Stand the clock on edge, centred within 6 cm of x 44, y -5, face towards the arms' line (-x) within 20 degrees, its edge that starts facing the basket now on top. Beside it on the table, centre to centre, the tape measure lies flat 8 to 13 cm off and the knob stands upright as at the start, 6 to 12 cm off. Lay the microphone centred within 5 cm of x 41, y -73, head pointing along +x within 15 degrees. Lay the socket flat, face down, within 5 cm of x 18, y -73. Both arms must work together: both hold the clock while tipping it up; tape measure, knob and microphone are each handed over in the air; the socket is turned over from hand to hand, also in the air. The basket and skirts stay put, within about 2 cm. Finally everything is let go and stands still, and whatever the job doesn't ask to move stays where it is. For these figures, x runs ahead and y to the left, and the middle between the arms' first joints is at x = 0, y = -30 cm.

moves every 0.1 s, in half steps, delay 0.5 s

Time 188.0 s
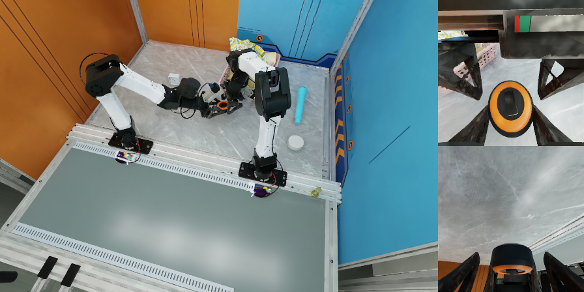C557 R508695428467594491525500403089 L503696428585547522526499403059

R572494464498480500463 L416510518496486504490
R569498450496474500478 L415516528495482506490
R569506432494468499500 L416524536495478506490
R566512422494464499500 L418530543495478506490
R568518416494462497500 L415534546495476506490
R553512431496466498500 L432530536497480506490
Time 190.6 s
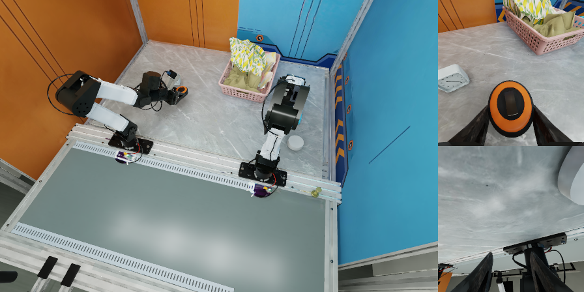C557 R559708391475592469573497432052 L449705464558550564575497434058

R546488398481452508500 L432512542504482500490
R546486398481450508500 L435504546508482499490
R528488420481458508500 L459500532508488499490
R524484420481458510500 L460498536508486499490
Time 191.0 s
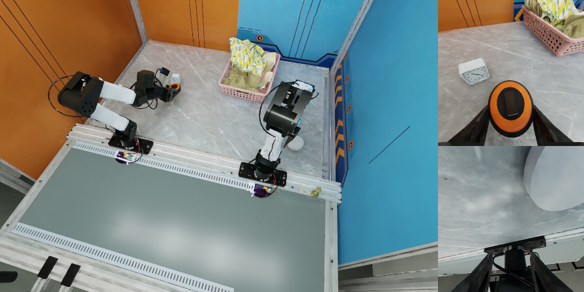C557 R567709382479591465581496441052 L439707470550551570582497443058

R524480418481458512500 L456496546508482499490
R531476406479458512500 L438500561508474501490
R522478420481464510500 L451494552510480499490
R527474424481462510500 L460492559512480499490
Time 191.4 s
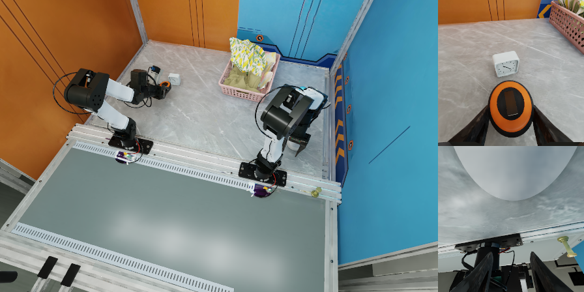C557 R575708371484590459588494453052 L427710477539552576590497456058

R535470425481460508500 L464496565514480497490
R548464418480460504500 L461502577512478497490
R542466438484464502500 L466496561512480497490
R540460435482462504500 L475492548514484497490
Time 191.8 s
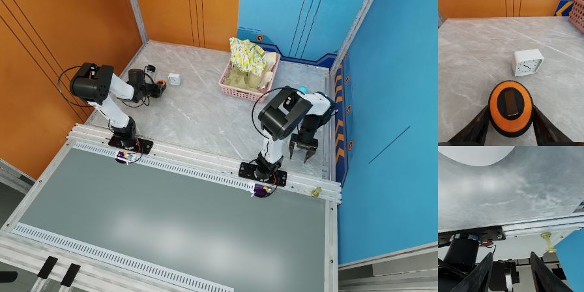C557 R581705362488588454593494465052 L420713483531553579594497465058

R537456429477462508500 L484494539514488497490
R538452417475462508500 L485506537512490499490
R530458435477468508500 L485504529510492499490
R524468438477468510500 L487508515508494499490
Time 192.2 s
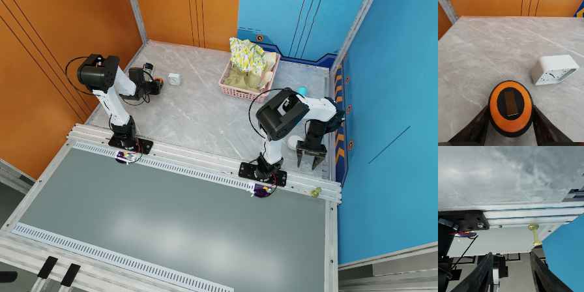C557 R587702352492585449597495476052 L415716492523553582597498474058

R520478442477470512500 L489510505508494499490
R516484439477472512500 L490518499504496498490
R508496455481478510500 L490518495
R501510470485482509500 L491520491
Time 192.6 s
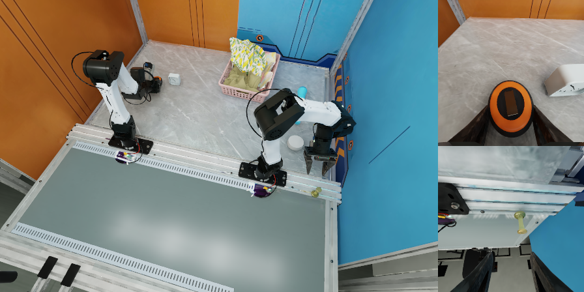C557 R592697343497582443599495488052 L414719496520551584597499478058

R494512481489486509500 L491520489
R494506483489490507500 L491520487
R493500485489492505500 L491520485
R489498489491494505500 L491518485
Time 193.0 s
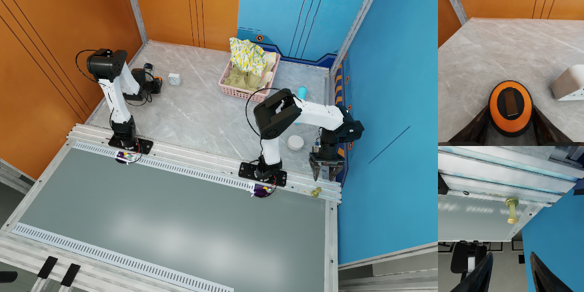C557 R596696336500579439600498497052 L414720498519548586598499479058

R487498493495496508500 L491518485
R485498493495496508500 L492520483494498499530
R485498493495496508500 L494522483494498501530
R485498493493496507500 L495518487496498502526
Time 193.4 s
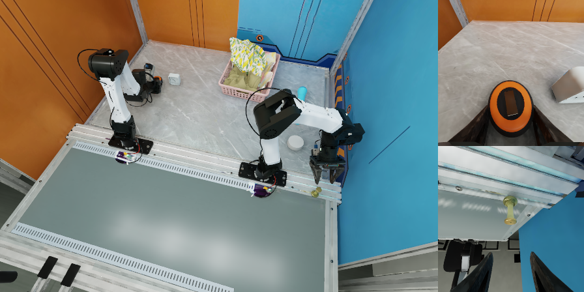C557 R597698336501579438600499501052 L414720498519547586598499479058

R485498493493496507500 L495514489496500502500
R485498493495496508500 L499510492498500502500
R485498493495496508500 L499508492
R485498493493496507500 L499510492
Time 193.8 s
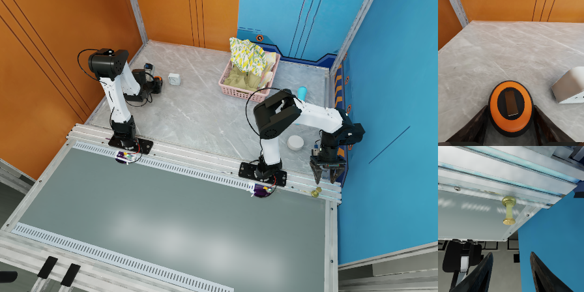C557 R597698336502579438600499501052 L414720498519546587598499479087

R485498493493496507500 L497510494
R485498493495496508500 L497510494
R485498493495496508500 L497510492
R485498493493496507500 L497510494
R485498493493496507500 L497510492
R485498493495496508500 L497510492
R485498493495496508500 L497510492
R485498493493496507500 L497510492
R485498493493496507500 L497510492
R485498493495496508500 L497510492
R485498493495496508500 L497510492
R485498493493496507500 L499510492
R479506486491496511500 L498506478496504502500
R474514479487494515500 L499502466494506501500
R478532480487494513500 L496478453494506501500
R484544480487494511500 L496452455498506502500
R492534483489494507500 L495458465
R498532484489494505500 L495482467492504501500
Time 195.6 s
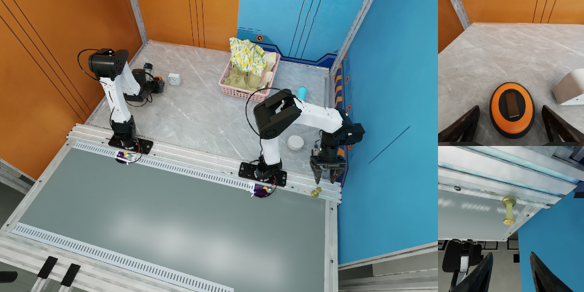C557 R597698336502579438600499502052 L413720498518546587598499480087

R497532486490494503500 L495508465484504502500
R493536485489496505500 L495520465482502502500
R491536485489496507500 L496516474486502501500
R491524485489496505500 L498522480488502501500
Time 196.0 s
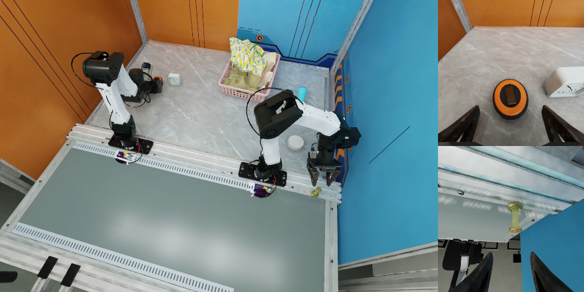C557 R594703335499578438600503502052 L413711494520541589598500478087

R491518487491496505500 L497520488490500501500
R489514489491496505500 L497510494494500501500
R487514489491496507500 L496506496494498499500
R485512489491496509500 L496506496
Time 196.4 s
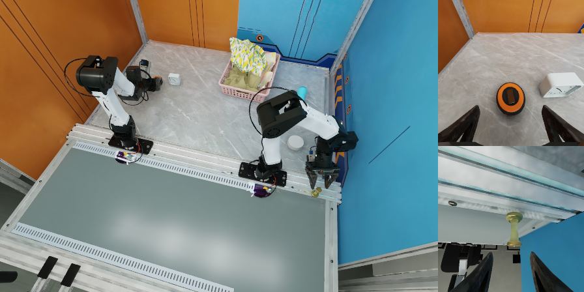C557 R595708335500578438600502502052 L413709492520543588598500478087

R485508491491496509500 L496506496
R491504493493496505500 L498504498
R494502495496498504500 L498504498
R500502498498498502500 L496504498
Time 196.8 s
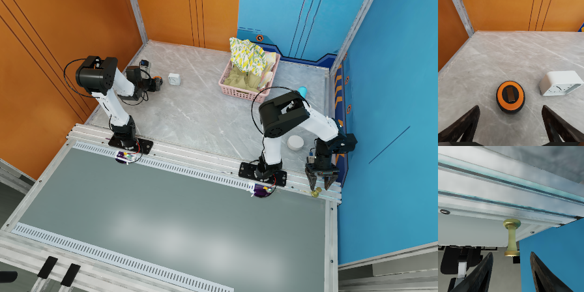C557 R596711335501578438600501502052 L412709492520545587598500478087

L496502498
L498502498
R498502496 L498502498
R496500496 L498502498
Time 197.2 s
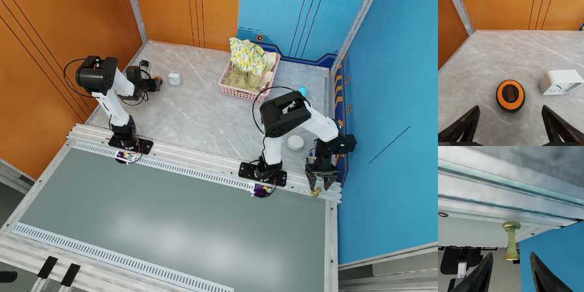C557 R596711335501578438600501502052 L412710491519545587598500478087

R496500496 L496502498
R496500496
R496500496
R496500496
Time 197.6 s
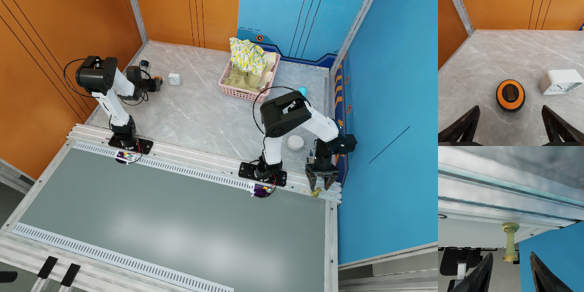C557 R596712335501579438600500502052 L412710491519545587598500478087

R496500496
R496500496
R496498496
R496498496 L500496502
R496498496 L502496502
R496498496 L502496504
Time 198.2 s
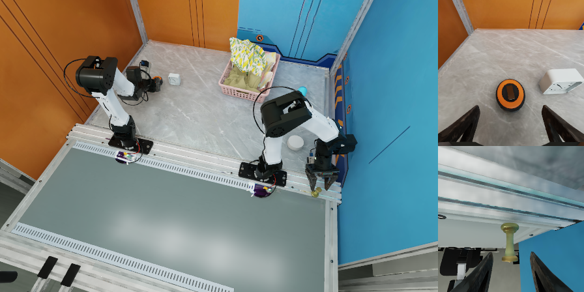C557 R597712335501579438600500502052 L412711491519546586598500478087

R496498496 L502496502
R496498496498500502460 L502496502
R496498496498500502460 L502496502
R496498496498500500466 L502496502
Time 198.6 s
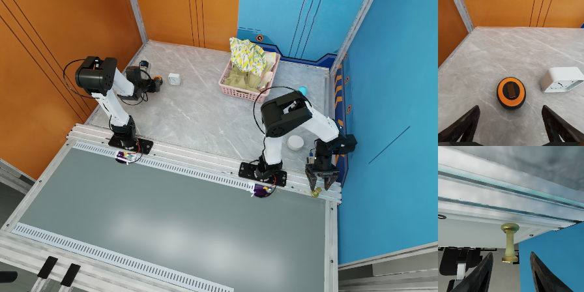C557 R597712335501579438600501503052 L412711491519547586598500479087

R496498498498500500480 L502496502
R496498498498500500480 L502496502
R496498498498500500480 L502496502
R497484490492500499490 L502496502
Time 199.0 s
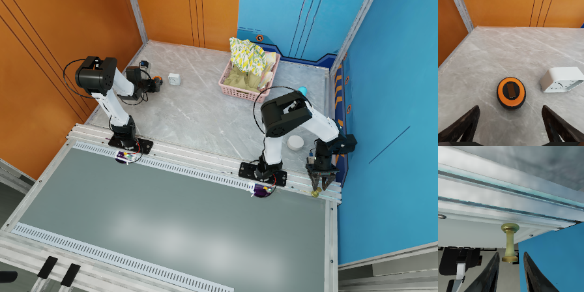C557 R597712335501579438600501503021 L412711491519547586598499479087

R499470484488500497490 L502496502
R497452488490498497490 L502496502
R497434494492498495490
R492420497494498495490
R484416499
R476432500
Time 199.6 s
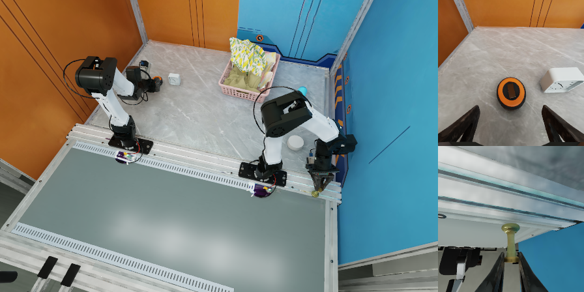C557 R596711334501578437600501503021 L412711491519547586598499479087

R474448502497500506490
R478468502
R486480501
R492490503502502500490
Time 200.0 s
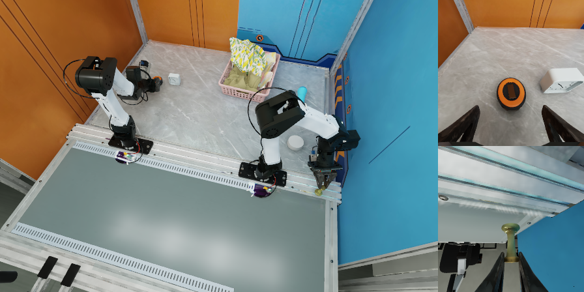C557 R597702334504577437600498503021 L412710491519547586598499479087

R495498506504502500490
R497498506
R497498506
R497496506
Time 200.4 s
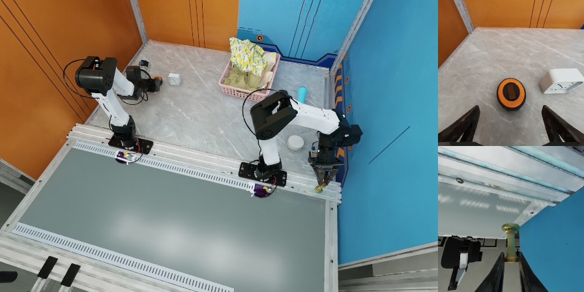C557 R594697334501577436600502504021 L412710491519547586598499479087

R497496506
R499496506
R500496504
R502496504
R502496504
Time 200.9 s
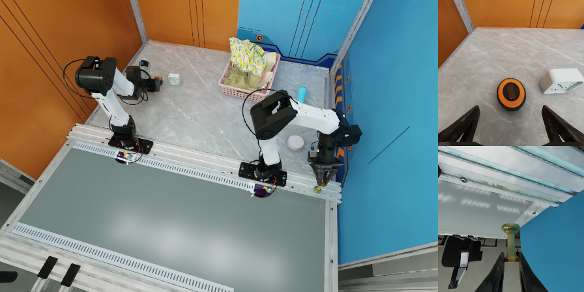C557 R593697334500577436600503504021 L412710491519547586598499479087

R502496504
R502496504
R502496504
R502496504
R500496502
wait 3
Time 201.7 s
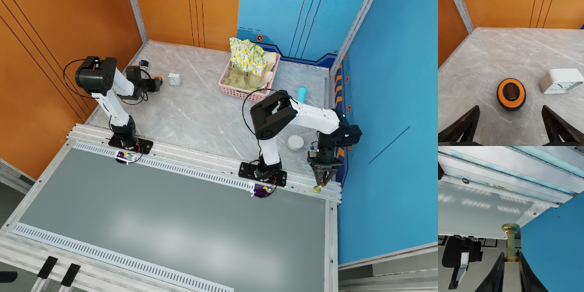C557 R593697334500578437600503503021 L412710491519547586598499479087

hold
R496502522509504495490
R492504543517506492490
R484506569525514488490
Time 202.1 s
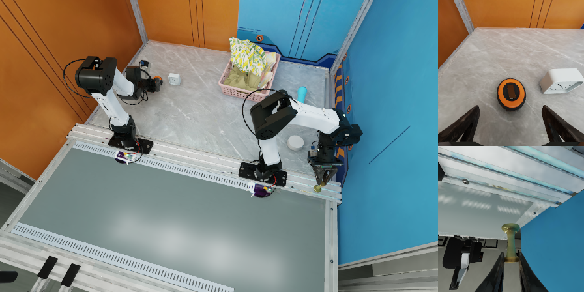C557 R593697334500578437600502503021 L412710491519547586598499479087

R474508582529522487490
R471510574529524489490
R465512575529530491490
R463510579529534491490
R467508575527532492490
R465508577527536492490 L513502489500506502467
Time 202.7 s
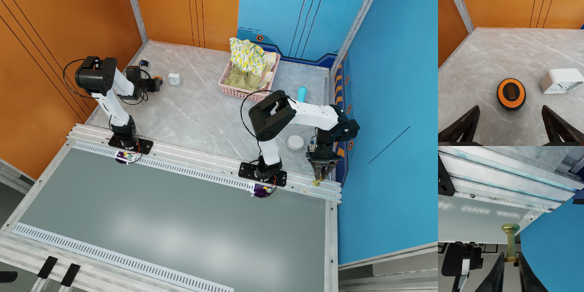C557 R593697343503583445600497500021 L412710491519547586598499479087

R460508581529538495490 L526504478500512502467
R463506579527536494490 L531506473500514504483
R459506578524538498490 L546508456498522504500
R455508578524542502490 L560512443496528504500
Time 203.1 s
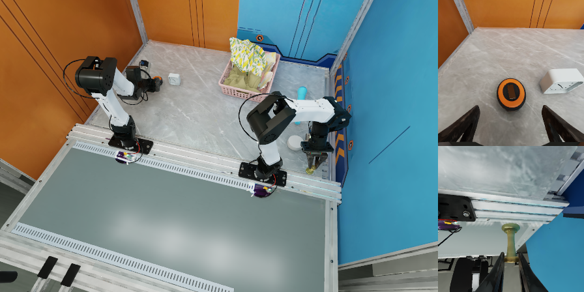C557 R589698355502590456599492489021 L412710491519547586598499479087

R452508580522540504490 L570512436496532502500
R446510579519542508490 L572516434496534504500
R442508579517544510490 L571524432494534503500
R438506579517546512490 L569524430491534505500
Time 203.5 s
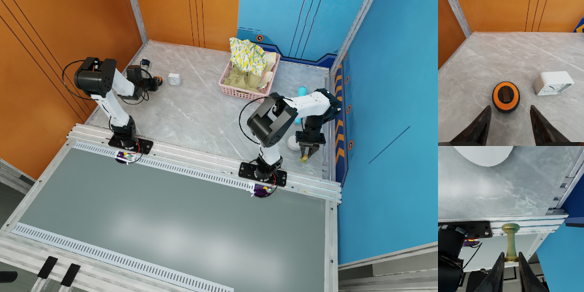C557 R584699367501594467596490475021 L416708490523544587597500474055

R433504576515546513490 L567524430492536503500
R427504574512546517490 L567522432493536505500
R423502571508546519490 L565526432493536505500
R443502549506538517490 L543530446491526507500
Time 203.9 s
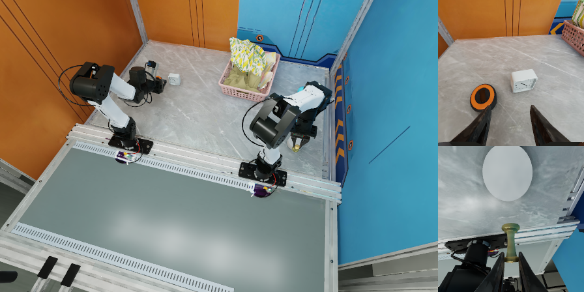C557 R578699379497597477592494461021 L428704483538541583591500458055

R443502549504538516490 L539528445491524505500
R439502553502538518490 L542526442493526505500
R428502566504536520490 L554524433493532505500
R443502553504530516490 L539526443493526505500
